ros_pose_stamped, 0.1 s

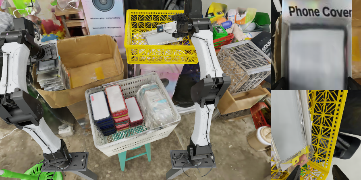R 569 -236 1039, 82 18 -54, 52 11 84, 50. L 421 398 966, 50 12 -85, 26 -97 1, 88. Camera -170 -26 1528, 57 -1 -82, -2 -100 0
right_pose: {position: {x: 0.5686, y: -0.2361, z: 1.0387}, orientation: {x: 0.549, y: 0.683, z: 0.377, w: 0.301}}
right_gripper: {position: 0.0496}
left_pose: {position: {x: 0.4207, y: 0.3976, z: 0.9658}, orientation: {x: -0.955, y: -0.127, z: -0.268, w: 0.028}}
left_gripper: {position: 0.0876}

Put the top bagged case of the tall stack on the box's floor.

right_pose: {position: {x: 0.5281, y: -0.2184, z: 1.0664}, orientation: {x: 0.526, y: 0.687, z: 0.399, w: 0.302}}
right_gripper: {position: 0.0505}
left_pose: {position: {x: 0.4314, y: 0.3381, z: 0.9628}, orientation: {x: -0.956, y: -0.134, z: -0.260, w: 0.034}}
left_gripper: {position: 0.0776}
